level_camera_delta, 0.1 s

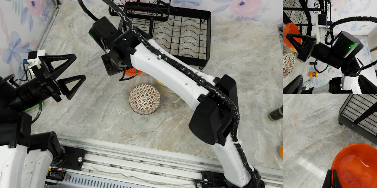R -84 574 384, -18 89 42, 92 0 40, 3. L -177 437 277, 81 2 59, 2 -100 0, 93. Camera 718, 0 91 42, 100 0 0

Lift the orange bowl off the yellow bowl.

R501504500499500499497 L500500500
